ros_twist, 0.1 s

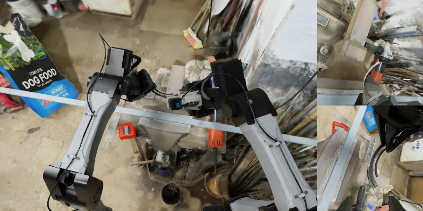R 327 -70 333, 50 54 -68, 78 6 62, 47. L 406 29 289, 41 -57 -71, 11 -75 65, 18. Camera -24 28 906, 50 -2 -87, -7 -100 -1

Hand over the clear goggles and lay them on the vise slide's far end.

right_twist: {linear: {x: 0.033, y: 0.016, z: -0.023}, angular: {x: 0.03, y: 0.01, z: 0.08}}
right_gripper: {position: 0.047}
left_twist: {linear: {x: -0.005, y: -0.001, z: 0.017}, angular: {x: -0.03, y: -0.06, z: -0.03}}
left_gripper: {position: 0.011}
